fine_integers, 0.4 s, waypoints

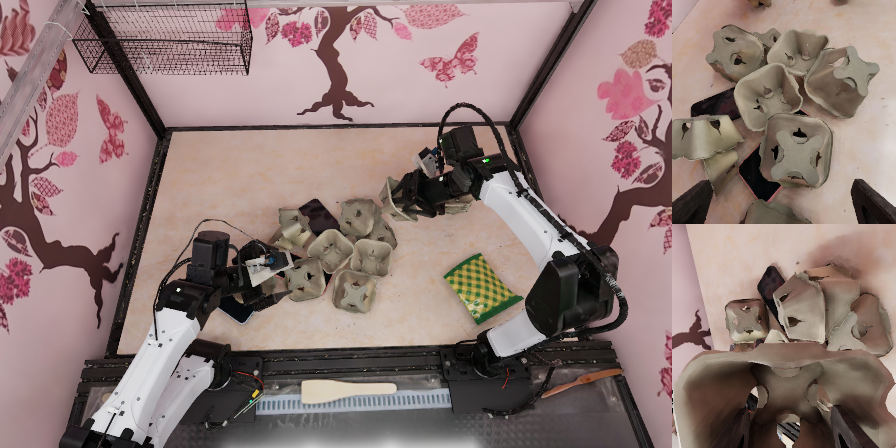R 326 -120 199, 18 66 -73, -7 -73 -68, 53. L 192 157 143, 38 -68 -62, -92 -29 -24, 92. Camera -126 47 917, 49 -2 -87, -4 -100 0
32625,-12045,19890,-23918,1728,-1779,5266,19158,15748,14342,19886,-16377,11577,9211

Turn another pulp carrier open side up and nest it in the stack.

33319,-17809,17886,-26433,1203,-1740,6590,17704,17043,12752,20245,-18703,9868,9260
